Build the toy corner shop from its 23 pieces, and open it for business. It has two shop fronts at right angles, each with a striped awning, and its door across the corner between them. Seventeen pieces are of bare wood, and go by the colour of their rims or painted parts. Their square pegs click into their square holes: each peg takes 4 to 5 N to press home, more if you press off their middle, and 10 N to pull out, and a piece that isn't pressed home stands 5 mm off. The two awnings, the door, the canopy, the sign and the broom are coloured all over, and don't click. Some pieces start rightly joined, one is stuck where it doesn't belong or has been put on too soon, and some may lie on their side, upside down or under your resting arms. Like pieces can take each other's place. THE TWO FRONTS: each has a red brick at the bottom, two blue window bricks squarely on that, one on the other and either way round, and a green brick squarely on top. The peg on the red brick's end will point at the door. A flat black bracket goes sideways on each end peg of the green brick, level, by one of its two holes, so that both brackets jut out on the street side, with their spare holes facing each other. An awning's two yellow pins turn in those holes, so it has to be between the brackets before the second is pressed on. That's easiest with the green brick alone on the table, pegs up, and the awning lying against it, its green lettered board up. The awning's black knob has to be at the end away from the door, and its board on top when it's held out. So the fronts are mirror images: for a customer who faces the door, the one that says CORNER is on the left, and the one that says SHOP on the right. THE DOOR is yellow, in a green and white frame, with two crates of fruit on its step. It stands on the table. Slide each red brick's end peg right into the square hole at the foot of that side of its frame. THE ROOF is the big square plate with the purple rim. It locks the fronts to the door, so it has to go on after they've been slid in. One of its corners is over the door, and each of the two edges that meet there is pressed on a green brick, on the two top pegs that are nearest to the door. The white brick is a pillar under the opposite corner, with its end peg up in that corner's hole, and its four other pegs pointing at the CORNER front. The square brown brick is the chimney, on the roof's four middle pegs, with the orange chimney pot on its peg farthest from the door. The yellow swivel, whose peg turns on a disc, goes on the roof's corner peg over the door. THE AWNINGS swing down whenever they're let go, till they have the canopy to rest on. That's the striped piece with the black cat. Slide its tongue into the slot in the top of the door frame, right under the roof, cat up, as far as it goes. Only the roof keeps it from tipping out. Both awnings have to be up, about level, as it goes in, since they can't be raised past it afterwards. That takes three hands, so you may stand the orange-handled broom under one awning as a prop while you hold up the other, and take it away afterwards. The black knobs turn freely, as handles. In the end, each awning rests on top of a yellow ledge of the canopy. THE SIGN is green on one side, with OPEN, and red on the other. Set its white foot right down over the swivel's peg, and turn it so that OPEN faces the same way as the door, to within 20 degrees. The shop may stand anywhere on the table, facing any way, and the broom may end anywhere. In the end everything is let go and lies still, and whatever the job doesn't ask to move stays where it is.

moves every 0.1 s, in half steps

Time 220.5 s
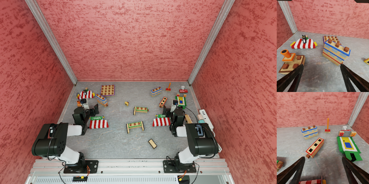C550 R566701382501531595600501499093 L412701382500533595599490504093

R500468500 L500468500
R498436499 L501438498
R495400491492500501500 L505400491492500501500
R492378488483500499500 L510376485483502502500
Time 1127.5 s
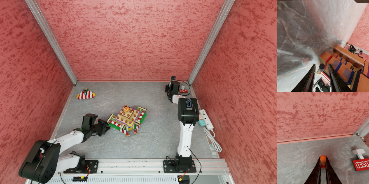C550 R575705441509542591600501490010 L452716346559567546531429563033

R500504497 L498504496
L498504496
L498504496
L500504497
L500504497
L500502497
L500502497
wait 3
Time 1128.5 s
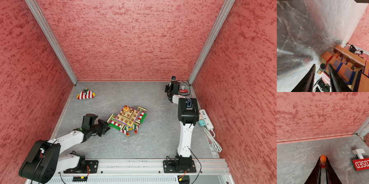C550 R575705441509542591600500490010 L452716345558567546531429564033

L498502499500502500468
L498502499500502500468
L501502498500502500487
L501500498500502500490
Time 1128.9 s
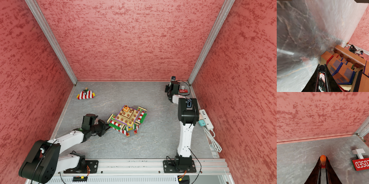C550 R575705441509542591600500490010 L452716345558567546531430564011

L501500498500502500490
L501500498500502500490
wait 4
L497498487497502500490
L491498477493502502490
L484494463491500505490
L482490456488500505490
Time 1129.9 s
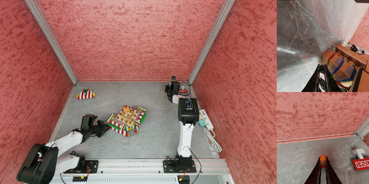C550 R575705441509542591600500490010 L451715342558569544532432565011

L480486455488500505490
L480484455486502504490
L483478458486502504490
L482474459485502506490
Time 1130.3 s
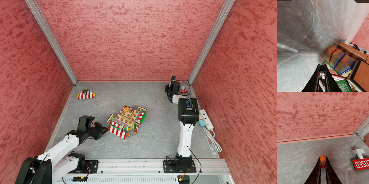C550 R575705441509542591600500490010 L448712336556572540534435569011

L485470462484500507490
L485466462484500507490
L487462466484500507490
L487458469485502506490
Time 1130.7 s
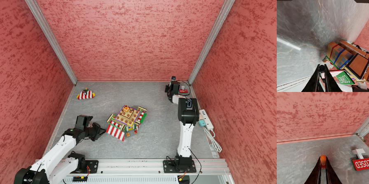C550 R575705441509542591600500490010 L446707332554577536536441573011

L491456474485502506490
L492454475485502506490
L494452479485500506490
L496452483485500506490
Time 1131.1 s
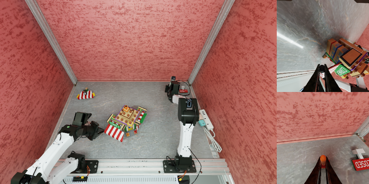C550 R575705441509542591600500490010 L445700330552580531537447576011

L497452487485500506490
L499454492485500506490
L500454497486500507490
L502454501485498508490
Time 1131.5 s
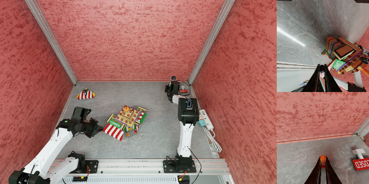C550 R575705441509542591600500490010 L445693330550583525539453579011

L503460503486498507490
L505466504488498505490
L504478501492498504490
L501486498495496503490
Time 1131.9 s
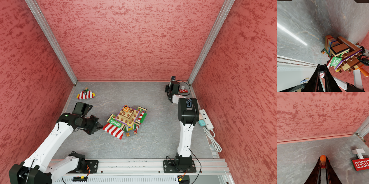C550 R575705441509542591600500490010 L445689331547586521541458581011

L503490497
L501490498
L502488501
L502488501
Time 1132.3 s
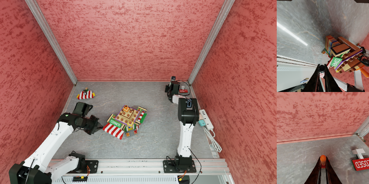C550 R575705441509542591600500490010 L445689331546586520541459581011

L502488501
L503486503
L502488501
L503488503
L503488503
L502488501
L502488501
L502488501
L502488501
L502488501
L502488501
L502492501
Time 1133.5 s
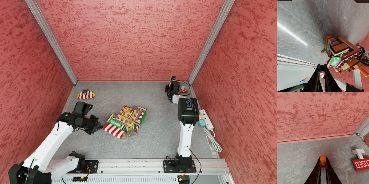C550 R575705441509542591600500490010 L445688331546586521540459582011

L500496500
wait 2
R501468506
R501436508
R492426506496500499491
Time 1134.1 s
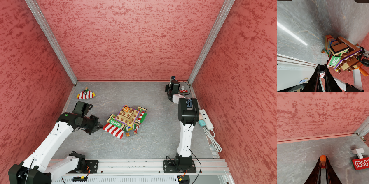C550 R575705440509545589600500490010 L445688331546586521540459582011

R483418502496502499491
R458422494497504497491
R432424488500504497491
R417424488503504497491
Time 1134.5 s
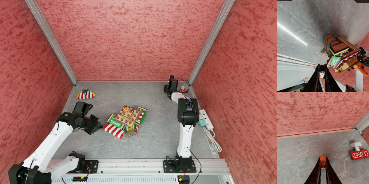C550 R571705436513556582599496487010 L445688331546586521540459582011

R399392494511504499491
R392360499519504503491
R421360510525504505491
R457362524530504507491
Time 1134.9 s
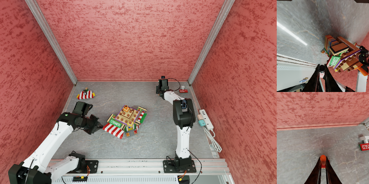C550 R554705430512564576599492491010 L445688331546586521540459582011

R460328529539508509491
R482326537545512509491
R484326541548510508491
R484336544548506508491
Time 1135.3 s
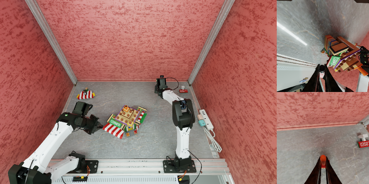C550 R552701428515564575599491487010 L445688331546586521540459582011

R489350545545504509491
R491354545545504509491
R490354546546502510491
R490354546546502510491
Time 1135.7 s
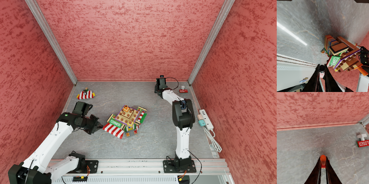C550 R552701428516565574599490487010 L445688331546586521540458582011

R489354548546502510491
R489354548546502510491
R489354548546502510491
R489354548546502510491
R489354548546502510491
R490362544544502510491
R500500500500500500491
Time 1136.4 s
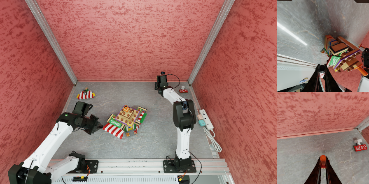C550 R552690431515558580599494485010 L445688331546586521540458582011

R500500500500500500491
R500530497493500499491
R499524502
R498518506
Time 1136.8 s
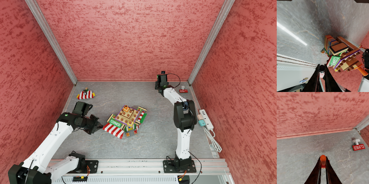C550 R552690429516560579599493485010 L445688331546586521540458582011

R498516509
R497514510
R497514510
R497480497
R499418470
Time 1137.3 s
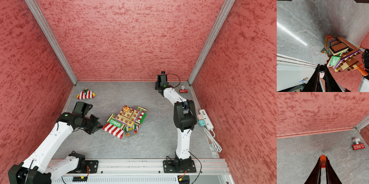C550 R552690428516561577599493485010 L445688331546586521540458582011

R500384456
R497386469510500501491
R496418492512500502491
R496478505
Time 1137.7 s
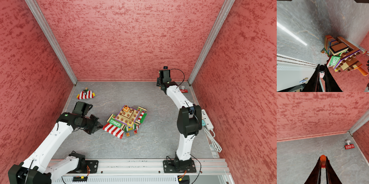C550 R552672423516558580599494485010 L445688331546586521540458582011

R498524506
R496530507
R495524512
R496522515
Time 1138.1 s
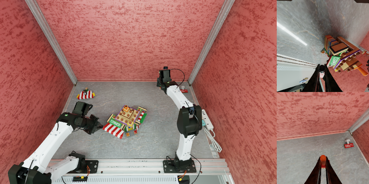C550 R553673422516560579599493485010 L445688331546586521540458582011

R496520515
R496520515
R496520515
R496520515
R496520515
R496520515
R496520515
R496518515
R496520515
R497520510
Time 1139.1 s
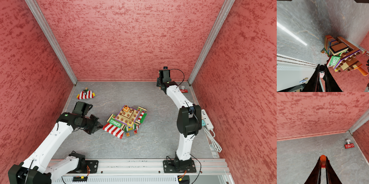C550 R553673423516559579599493485010 L445688331546586521540458582011

R496516507
R496514507
R496514507
R496514507
R496514507
R496514507
R496514507
R496514507
R498514506
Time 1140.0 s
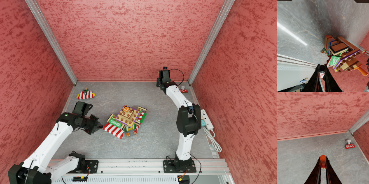C550 R552675423516559579599493485010 L445688331546586521540458582011

R497508503
hold
hold
hold
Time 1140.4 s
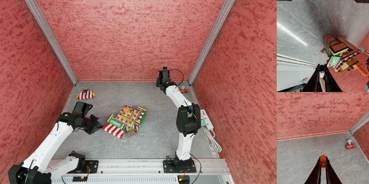C550 R552675424516559579599493485010 L445688331546586521540458582011

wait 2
R494528485495502496491
R486554470488504493491
R484556469486504491491
R478548461488504490491
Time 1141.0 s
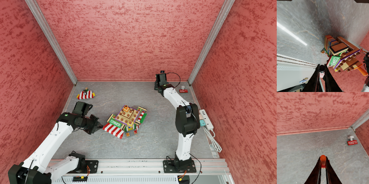C550 R549683420518563576598490486010 L445688331546586521540458582011

R475544455487508487491
R474554444484510484491
R482536456489508488491
R475506461495510491491
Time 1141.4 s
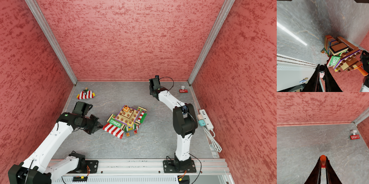C550 R542690414522566572598484486010 L445688331546586521540458582011

R465480463501512490491
R454462462505514491491
R463462469504510493491
R454430477513510497491
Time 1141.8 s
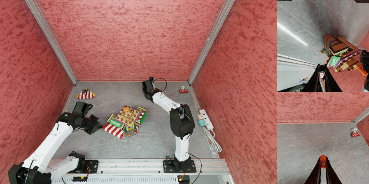C550 R532689409525564573597481484010 L445688331546586521540458582011

R447404479520514501491
R434380473529516506491
R417372465532514508491
R420378452531514513491
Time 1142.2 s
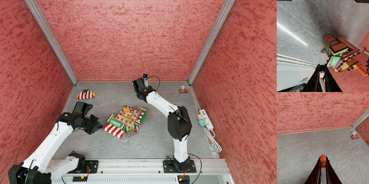C550 R517674406524554581597488479010 L445688331546586521540458582011

R430380447530516514491
R439384439530518517491
R438388430530516520491
R448408431526514519491
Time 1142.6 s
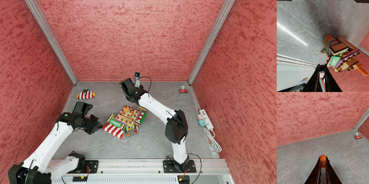C550 R500659397520544588597503476010 L445688331546586521540458582011

R463422435522514518491
R473430441520514517491
R493442458517514511491
R489448454515512513491
